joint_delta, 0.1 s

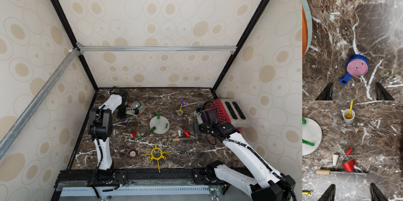R joints 21 57 52 -53 8 12, 245 -235 176, 53 7 -85, 13 -99 0, 52. L joints -7 118 92 -63 0 85, 392 253 62, 2 0 -100, -100 5 -2, 59. Camera -120 66 885, 63 -2 -77, -2 -100 1

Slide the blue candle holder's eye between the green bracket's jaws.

R500500500500500500499 L499504503490501498499
